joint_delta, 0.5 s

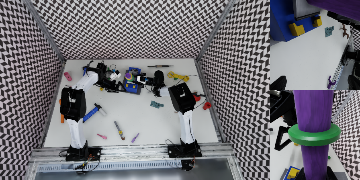R joints 19 131 72 61 -60 -29, 452 6 135, 19 98 0, 86 -16 49, 30. L joints -12 120 94 -60 52 10, 373 85 115, -14 -78 -62, -36 -54 76, 94. Camera -92 19 943, 49 -3 -87, -3 -100 2

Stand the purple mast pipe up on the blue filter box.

R502500500492506500470
